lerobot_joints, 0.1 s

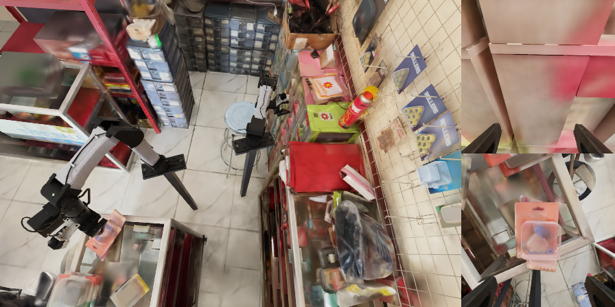R joints -49 92 84 -66 -1 -6, 231 -490 456, 19 -19 -96, -69 -72 0, 92. L joints 149 177 83 57 70 36, -283 583 84, 27 94 -21, 96 -27 1, 76. Camera 466 -26 1313, -39 11 -91, 28 96 0
{"right_j1.pos": -49.3, "right_j2.pos": 92.1, "right_j3.pos": 84.3, "right_j4.pos": -66.0, "right_j5.pos": -0.9, "right_j6.pos": -5.7, "right_grip.pos": 100, "left_j1.pos": 149.2, "left_j2.pos": 177.4, "left_j3.pos": 83.4, "left_j4.pos": 56.5, "left_j5.pos": 70.3, "left_j6.pos": 35.7, "left_grip.pos": 82}

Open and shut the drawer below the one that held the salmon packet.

{"right_j1.pos": -49.3, "right_j2.pos": 92.1, "right_j3.pos": 84.3, "right_j4.pos": -66.0, "right_j5.pos": -0.9, "right_j6.pos": -5.7, "right_grip.pos": 100, "left_j1.pos": 149.2, "left_j2.pos": 177.2, "left_j3.pos": 82.9, "left_j4.pos": 56.6, "left_j5.pos": 70.2, "left_j6.pos": 35.6, "left_grip.pos": 84}
